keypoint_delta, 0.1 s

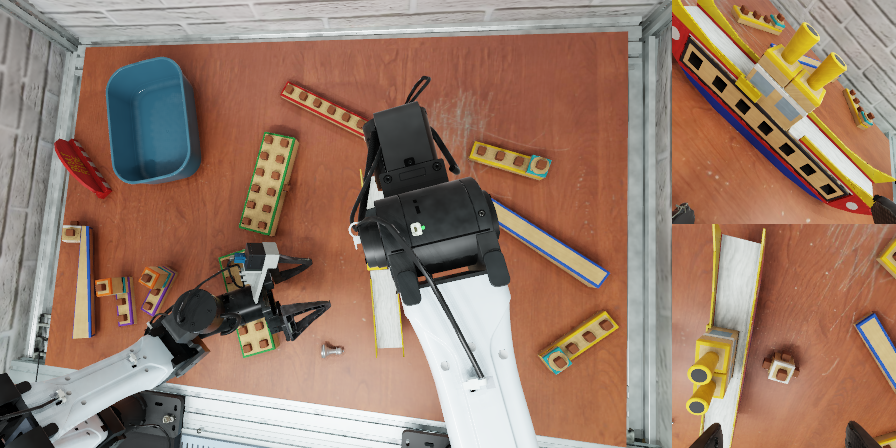R 23 501 49, 2 99 12, 96 -6 28, 67. L -141 613 -39, 90 30 31, 43 -62 -66, 93. Camera 696, -16 98 10, 99 17 0

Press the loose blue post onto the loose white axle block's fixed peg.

R526499514502502469497503505 L500500500502497497498502503
